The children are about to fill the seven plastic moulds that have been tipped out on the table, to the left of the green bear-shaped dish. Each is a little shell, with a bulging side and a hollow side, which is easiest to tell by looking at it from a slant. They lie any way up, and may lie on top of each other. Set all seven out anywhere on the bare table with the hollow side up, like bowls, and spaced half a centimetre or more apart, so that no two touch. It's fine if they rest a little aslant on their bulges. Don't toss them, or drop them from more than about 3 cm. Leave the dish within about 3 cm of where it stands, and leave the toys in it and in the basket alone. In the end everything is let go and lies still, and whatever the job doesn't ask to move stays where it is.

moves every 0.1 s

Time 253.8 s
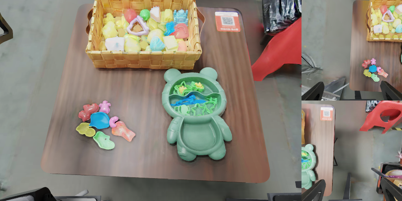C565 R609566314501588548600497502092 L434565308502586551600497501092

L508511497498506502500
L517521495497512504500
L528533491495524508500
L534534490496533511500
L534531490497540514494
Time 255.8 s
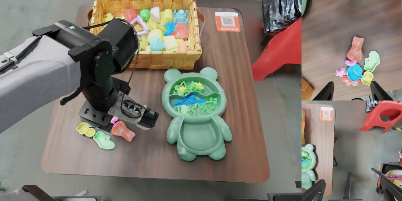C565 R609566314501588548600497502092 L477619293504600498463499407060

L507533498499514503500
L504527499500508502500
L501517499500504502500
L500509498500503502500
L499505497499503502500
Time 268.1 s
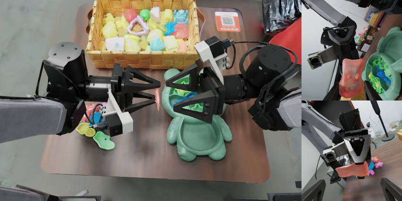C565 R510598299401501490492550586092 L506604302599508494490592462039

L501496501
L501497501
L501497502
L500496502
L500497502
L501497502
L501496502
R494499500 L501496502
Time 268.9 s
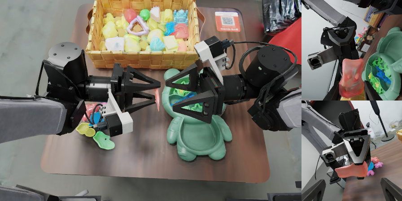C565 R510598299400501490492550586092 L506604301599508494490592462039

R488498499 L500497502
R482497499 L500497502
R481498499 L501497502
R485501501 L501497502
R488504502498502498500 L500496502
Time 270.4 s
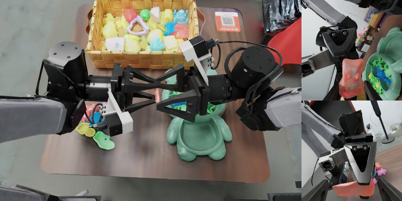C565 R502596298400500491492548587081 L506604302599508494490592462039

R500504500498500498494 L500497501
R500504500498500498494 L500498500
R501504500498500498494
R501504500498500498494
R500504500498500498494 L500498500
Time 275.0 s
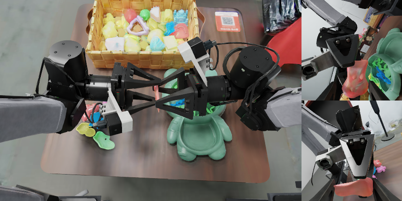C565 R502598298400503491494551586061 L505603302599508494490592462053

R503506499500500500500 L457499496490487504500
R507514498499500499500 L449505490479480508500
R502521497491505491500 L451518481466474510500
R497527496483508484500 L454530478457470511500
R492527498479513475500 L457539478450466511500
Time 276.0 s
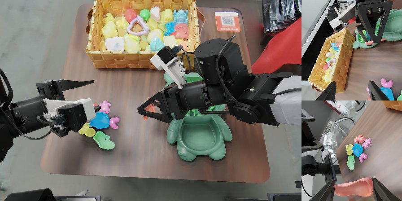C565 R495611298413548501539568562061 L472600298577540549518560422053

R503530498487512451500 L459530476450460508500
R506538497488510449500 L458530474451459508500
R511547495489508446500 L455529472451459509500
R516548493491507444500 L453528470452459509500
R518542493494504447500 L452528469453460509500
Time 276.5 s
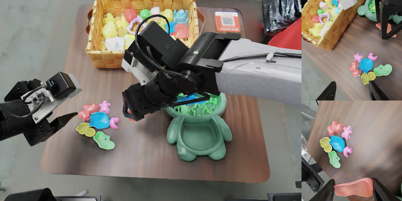C565 R488620299456590500576537553061 L456604293542574553557524421053

R520537492497503451500 L452527467454462510500
R522536492498502458500 L454524466458466510500
R523537493499501464500 L455520465462470509500
R522538494499502474500 L458517466467475508500
R519537496499502483500 L461514466471480506500
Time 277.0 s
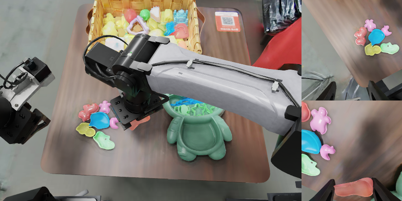C565 R489632297492600500584507555061 L440608289517593533582505443053

R515530498499503489500 L476510471478488504500
R510526499500503493500 L489508476484494501500
R507527499500503494500 L499506479488499499500
R506528500500503495500 L502505482489500498500
R502526501500503497500 L503505483490500498500
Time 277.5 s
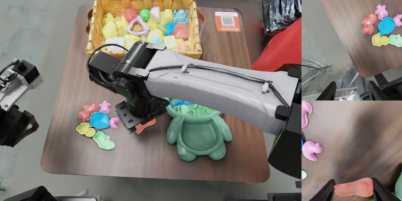C565 R493637296500600499584501554061 L433610286510597524588503452053

R500525502501503498500 L503505484490500498500
R499524502501503498500 L503505484490500498500
R499523502501503498500 L503505485491500498500
R498521503501503498516 L503505485491500498500
R499520502501503498516 L503505485491500498500
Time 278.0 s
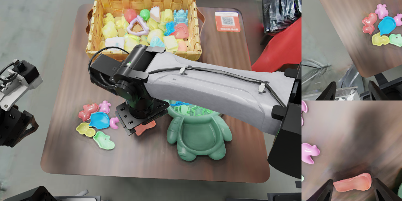C565 R493638296499600499584501554066 L433610286510597524588503452053

R500520502500503498510 L503505485491500498500
R500519502500503498500 L503505485491500498500
R500518501500503498500 L503505485491500498500
R500518501500503497500 L503505485491500498500
R500518501500503497500 L503504486492500498500
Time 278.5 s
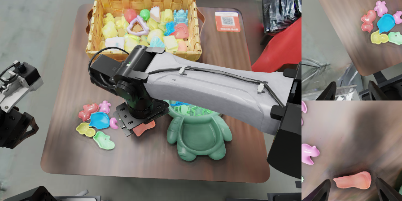C565 R493639296499600499584501554075 L433610284510597521588502452053

R500518502500503498500 L502503489494500498500
R500517502501503498500 L501501493496500499500
R500516502501503498500 L501501495497501499500
R500508502501503498500 L501501496
R500501502501503498500 L501501497
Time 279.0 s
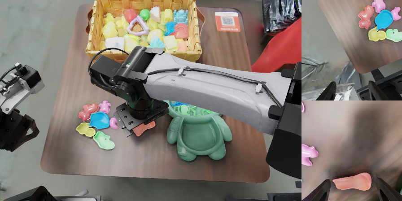C565 R493639296500600499584501554075 L434611283511598518588499452053

R500486502501503498500 L510504497498509501500
R500470502500503498500 L520508497498518502500
R511455501499506503500 L529511496497530503500
R526449500496509506500 L533514495497539504500
R555451498494513513500 L532516493496545505500
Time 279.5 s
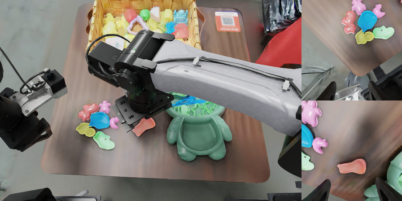C565 R496628296497600499585503553075 L443612283512598513570501429053

R570446502494518523500 L530516494497549506500
R576451507498520533495 L528516495497550507500
R565456514504519541495 L527517495497551507500
R551465514508515540500 L526517496498552507500
R542469514511510537500 L526517497498552506500
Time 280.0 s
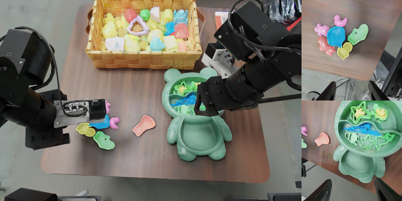C565 R535611297467595501591531527071 L455615282510599503514501401053

R532471514512505531500 L525518498499551506500
R529472513512502526500 L526519499499550506500
R520475511510499520500 L524520499499546505500
R515478508509497516500 L523522499499543505500
R503485504506495512500 L520527500500534504500
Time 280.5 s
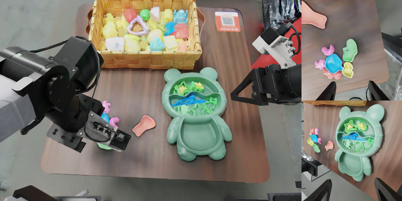C565 R550602301448584515585548523071 L465620283504600497458499409053

R497490501504495509500 L518531499500526503500
R493494499502495507500 L511533499500516502500
R493495500502497506500 L506531499500510501500
R494496500502498505500 L502523500500506500500
R495496500501499505500 L501515499500505500500
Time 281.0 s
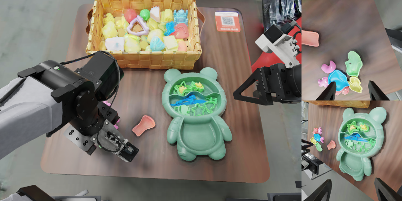C565 R550601301446583514583550526071 L469628283502600497444498417053

R495496501501499505500 L500510498500504501500
R495495501502499505500 L498509495499504501500
R495495501502499505500 L497509494498504501500
R495495501502499505500 L497509493498504502500
R495495501502499505500 L497509493498503502500
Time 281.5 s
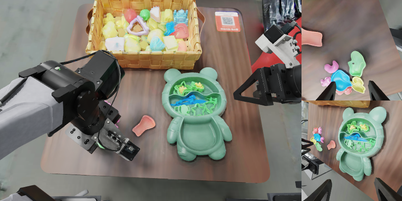C565 R550601301445583514583550526071 L470628284502600498444500417053

R495496501502499505500 L497509493498503502500
R495495502502499505500 L497509493498503501500
R495495504502499504500 L497509493498503501500
R496496505502499503500 L497509493497503501500
R496496506502500503500 L497509492497503502500
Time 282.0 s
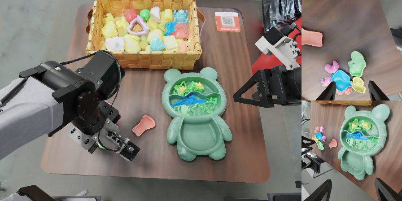C565 R550601299444582513581552526071 L470628284502600499444500417053

R497496506502500503500 L496509493497503502500
R497496506502500503500 L496509493497503502500
R497496506502500502500 L496509492497503502500
R497496506503500502500 L497509493498503501500
R497496506503500502500 L497509493498503501500
R496496506502500502500 L497509493498503501500
R496496506502500502500 L496509492497503502500
R497496506503500502500 L496508492497503502500
R497496506503500502500 L497507494498503501500
R497496506503500502500 L498506495498503501500
R497496506502500502500 L498506495498502501500
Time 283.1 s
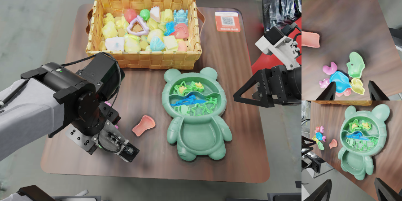C565 R550601300443581513581552526071 L470629284502600498443499418053

R496496506502500502500 L498505495498502501500
R497497505502500502500 L498505495
R497497505502500502500 L498505495
R497497505502500502500 L499494498498501501500
R497497505 L501482500498500501500
R497497505 L505474508498487501500
R497497504 L508469514498475501500
R498498503 L508478515497465501506
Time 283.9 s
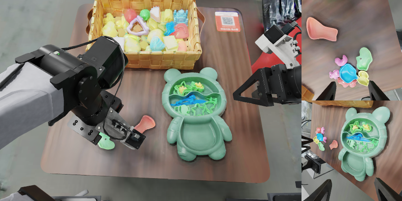C565 R549601300443581514581552527071 L472623288503600500449502414053

R498498503 L506487513495460502506
R498498503 L504500511495460502505
R498498503 L505507512496461502500
R498498503 L504517509497469501500
R498498503 L504522511499476500500
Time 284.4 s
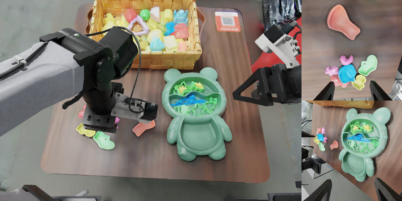C565 R549600300442580515580553527071 L476624292501600496491496400058

R499499502 L504522511501484499500
L502523508501490499500
L500517504501494500500
L500510503501496499500
L500506503501496499500
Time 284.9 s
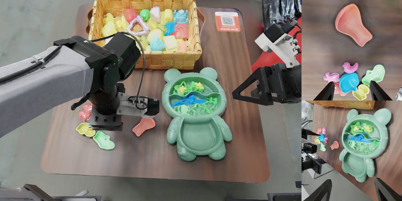C565 R549600301442580515580553528071 L477629294502600498499498400058

L499505502500497500500
L499504500
L498504500
L498504500
L498504500
L498504500
L498504500
L498504500
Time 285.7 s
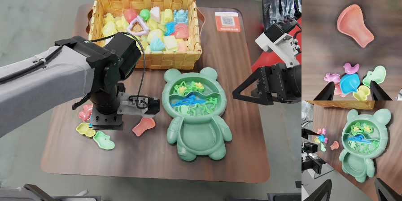C565 R549600301442580515580553528071 L477630295502600498501498400058

L499503500
L499502499
L499502499
L499502499
hold
L499501499
L499501499
L499501499
L499501499
L499501499
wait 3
L500502501
L500505502
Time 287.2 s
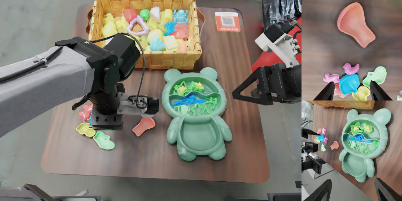C565 R549600301442580515580553527071 L477630295502600497502497400058

L500509502
L500512502
L501514502
L502514502
L502514503
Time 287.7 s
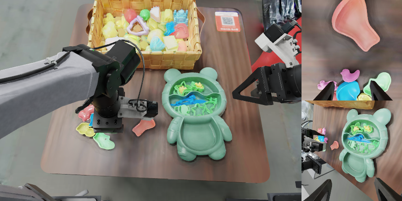C565 R549600301442580515580553527071 L476636294501600496502496400058

L502513503
L503511504
L503511504
L503511504
L502510503
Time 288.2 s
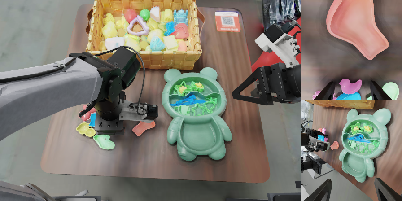C565 R549600301442580515580553527071 L476640295501600496502496400058

L502508502
L501507501
L501506501
L501506501
L501505501
L501505501
L501504500
L501504500
L500503500
L500503500
L500503500501500499495
L500503500501500499495
L500503499501500499494
L501503499501501499494
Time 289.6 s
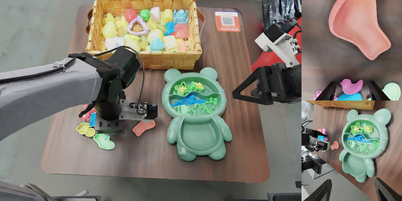C565 R549600301442580515580553528071 L476641295502600498502498400054

L501503499500501499494
L501503498500501499494
L501503498500501499494
L501503499500501500494
L501503499500501500494
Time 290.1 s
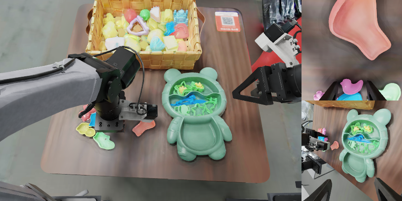C565 R549600301442580515580553528071 L476641295502600498502498400046

L501503499500501500494
L501503499500501500494
L501503499500500500494
L500503499500500500494
L500503499500501500494
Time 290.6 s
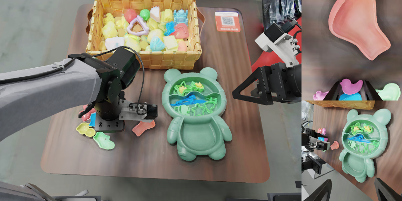C565 R549600301442580515580553528071 L476641295502600498503498400038

L501503499500501500494
L501503499500501500494
L501503500500501500494
L500503500500501500494
L501503500500501500494
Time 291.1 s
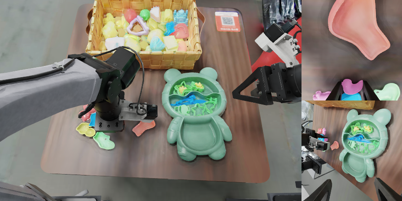C565 R549600301442580515580553528071 L476641295502600497503497400033

L501503500500501500495
L501503500500501500507
L501503500
L501504500
L501505500
L500506499
L500500500
hold
L500499500
L501498501
L501497501
L501497500
L501497500
L501497501
L501497501
L501497501
L501497500
L501497500
L501497501
L501497501
R495500500502499503500 L502496498
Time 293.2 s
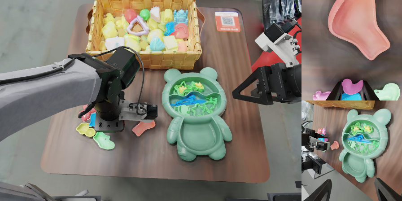C565 R549600301442580515580553528071 L476641295502600497503497400033

R489500501504498505500 L504495495
R483501500507497509500 L505494493
R480504498508496512500 L506494491
R477505495510493515500 L505487491
R474499497513492518500 L504480492
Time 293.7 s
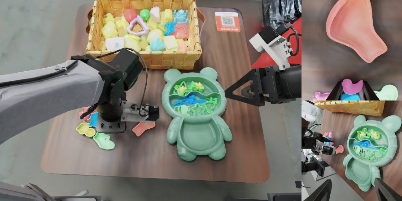C565 R544601302433572519573559534071 L477640294501600498503498400033

R473495499516490520500 L502467493500499497500
R472493499517489522500 L502455494501499495500
R472492499518488522495 L506449498506498484500
R473491499518487522495 L510449499509496474500
R473489498519486522494 L513453498511498463500
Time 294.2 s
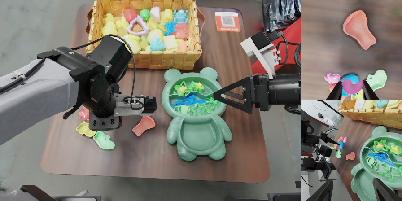C565 R536601303417551521554567551066 L477628294515599506509505401033

R473491498518485522494 L518460495513501457500
R474494496517484521494 L527464499517507452500
R474494495517483521494 L535461504522511448500
R475491494518483520494 L539458509527516448500
R475490493519482520495 L541453511532519448500
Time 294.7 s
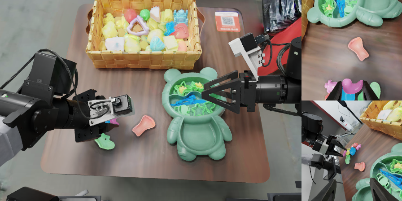C565 R528601304405527513528567568056 L480623292561576521517514402033

R476489491519483518500 L542449511537524450500
R478490489518484517500 L541444511541527452500
R479491487517485515500 L540440511545530456500
R480492487516486514500 L537439509547531460500
R480492488514488512500 L534440506546531466500
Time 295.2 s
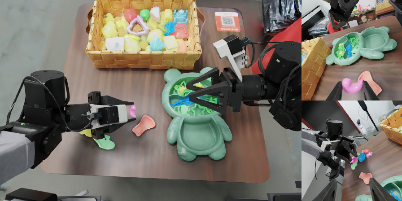C565 R521601303401510500506559580054 L491618295591535523509536407033

R479489490513489511500 L532440503547530470500
R477487492511493508500 L532444499545529475500
R477489493508496506500 L532449494543528479500
R480493493504498503500 L531455491538524484500
R483498497 L528457493533518488500
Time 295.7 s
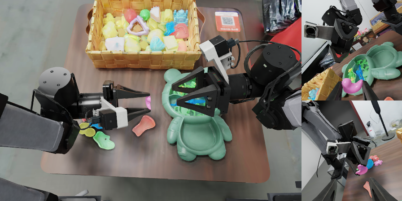C565 R513598299401502489491550586054 L502610298600505505500564423033

R489501500 L519461496526512491500
R493503502500503500500 L510470497518507494500
R495504503500504500500 L505480498511505497500
R496503503500504500500 L504485499508504498500
R496503503500504500500 L504486499507504498500
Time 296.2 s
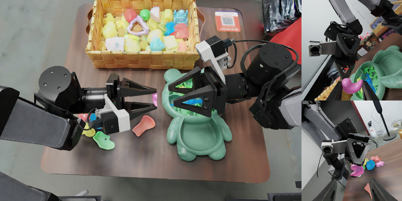C565 R511598298401502488490550586054 L505605297600500500500574432033

R496502503500504500500 L504486499507504498500
R496502503500504500500 L504486499507504498500
R496502502500504500500 L504486500507504498500
R496502502500504500500 L504486500507504498500
R496503502500503500500 L504486500507504498500
R496502502500503500500 L504486500507503498500
R496502502500503500500 L504486500507503498500
R496502502500503500500 L504488499506503498500
R496503502500503500500 L503490499505503499500
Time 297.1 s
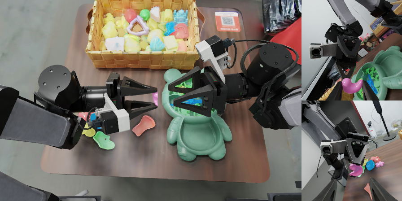C565 R511598298401502488490550586054 L505603297600500498499575434033

R496503502500503500500 L503490499505503499500
R497502502500503500500 L503490500504502499500
R498501502500503500500 L503491500504502499500
R498501502500503500500 L503491500504502499500
R498501502 L503491500504502499500
R498501502 L503491500504502499500
R498501502 L503491500504502499500
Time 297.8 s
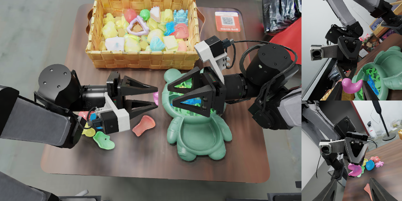C565 R511598299401502488491550586054 L505603298600499498499576435033

R498501502 L502492499503502499500
R498501501 L501494498
R499501501 L500496499
R499501500 L500496499
L500496500
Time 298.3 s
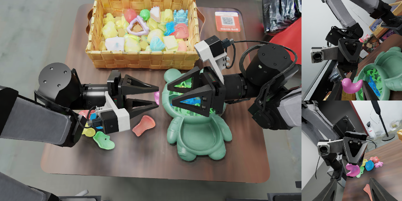C565 R511598299401502489492550586054 L506602297600499496498577436033

L500496500
R493500500499503500500 L500496500
R488499499498505501500 L500496500
R483499499498506501500 L500496500
R482499501497507501500 L500497500
R485500504498507501500 L500497500
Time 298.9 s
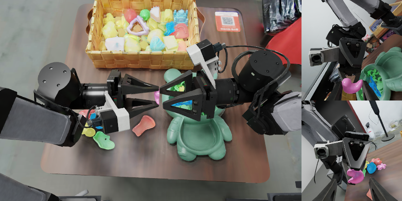C565 R505598297400501492494552585054 L506601297600499496498577436033

R488499506499506501500
R493498506500504501500
R496498506500503501500
R498499504
R499500503
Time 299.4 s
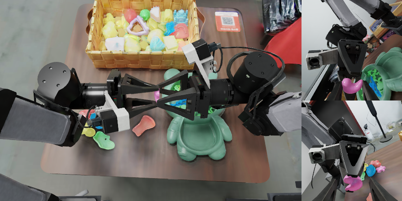C565 R503598298400501495496553585054 L506601297600499496498577436033

R499500502501502500495
R499500502501501500495
R499500501501501500494
R499500501501501500494
R499500501501501500494
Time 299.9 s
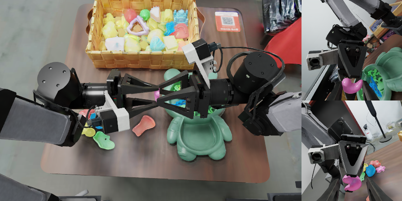C565 R503598298400501496497553585046 L506601297600499496498577437033

R499500501500501500494
R499500501500501500494
R499500501501501500494
R499500501501501500494
R499500501501501500494
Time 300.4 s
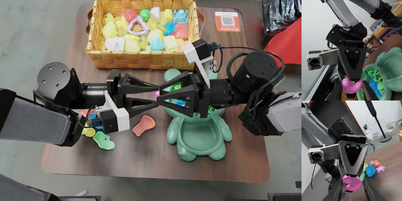C565 R503598298400501496497553585034 L506601297600499496498578437033

R499500501500501500494
R499500501500501500494
R499500501501501500494
R500500501500501500494
R500500502500501500494
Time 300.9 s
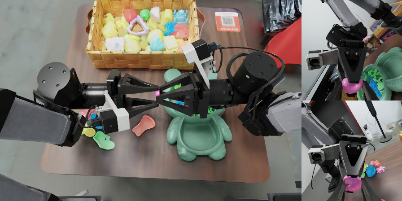C565 R503598298400500496496553585026 L506601297600499496498578437033

R500500502500501500494
R500500502500501500495
R500500502500501500507
hold
hold
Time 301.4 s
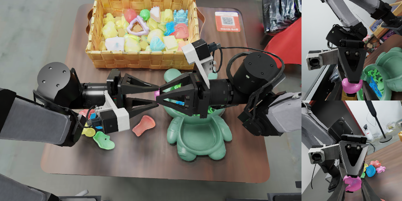C565 R503598298400500496496553585026 L506601297600499496498578437033

hold
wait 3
L500501500500500500516
L500501500500500500516
L500500500500500500511
hold
